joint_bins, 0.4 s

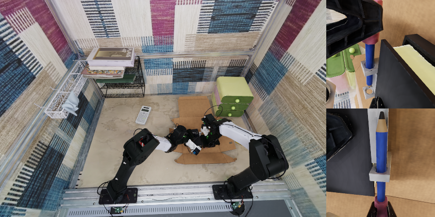R joints 18 90 55 -53 -8 14, 244 -206 50, -3 14 -99, 6 -99 -14, 12. L joints -51 128 67 36 14 99, 321 -166 45, 35 -85 -40, -14 38 -91, 0. Camera -109 46 883, 63 0 -78, -3 -100 -3

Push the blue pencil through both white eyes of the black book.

126 136 136 126 126 122 24 128 128 128 128 128 128 0
